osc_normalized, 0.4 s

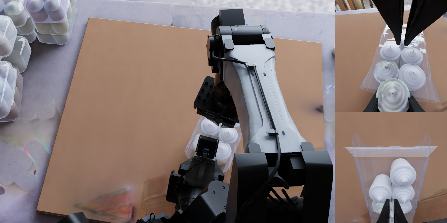R 391 -95 84, -1 0 -100, -31 -95 1, 8. L 318 -68 49, 86 -12 -50, -14 -99 -1, 35. Camera 54 -27 806, 43 5 -90, 11 -99 0

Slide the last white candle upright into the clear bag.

[0.000, 0.000, 0.000, 0.000, 0.000, 0.000, 1.00, 0.018, -0.011, -0.015, 0.000, 0.000, 0.000, 0.36]
